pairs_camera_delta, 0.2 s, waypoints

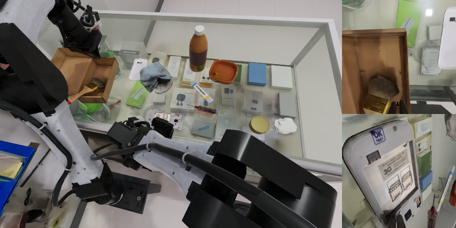R -7 41 564, 32 -32 89, 24 -88 -41, 0. L -270 -211 590, 12 28 95, 98 12 -16, 2. Camera 548, -10 -41 -91

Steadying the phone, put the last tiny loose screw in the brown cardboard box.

R: position x=+0 y=+5 z=+3 rotation rx=-1.8 ry=-0.5 rz=-0.1 | L: position x=-28 y=-14 z=+26 rotation rx=-0.6 ry=+1.2 rz=+1.2 grip=-1
